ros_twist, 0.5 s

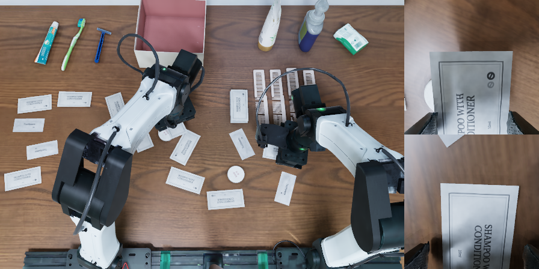R 282 -186 17, 2 17 -99, 98 -19 -1, 63. L 355 106 68, 11 8 -99, 41 -91 -2, 46. Camera 30 35 891, 32 -1 -95, 0 -100 1

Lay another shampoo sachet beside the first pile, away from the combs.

right_twist: {linear: {x: -0.001, y: 0.000, z: -0.001}, angular: {x: 0.00, y: 0.00, z: 0.00}}
right_gripper: {position: 0.064}
left_twist: {linear: {x: 0.069, y: -0.125, z: -0.013}, angular: {x: 0.01, y: 0.01, z: -0.42}}
left_gripper: {position: 0.041}
